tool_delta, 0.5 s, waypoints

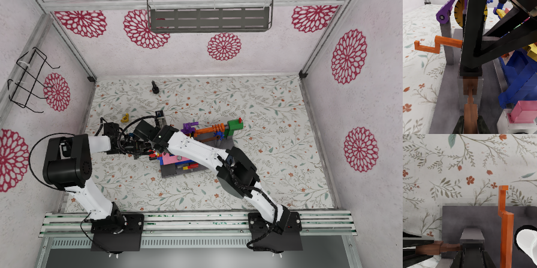R -163 795 369, -12 85 51, 98 1 20, 14. L -220 841 357, 94 28 19, 20 -2 -98, 11. Camera 905, -1 90 44, 100 2 0

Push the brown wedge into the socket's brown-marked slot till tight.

R497500505499499500486 L503500511501499501489
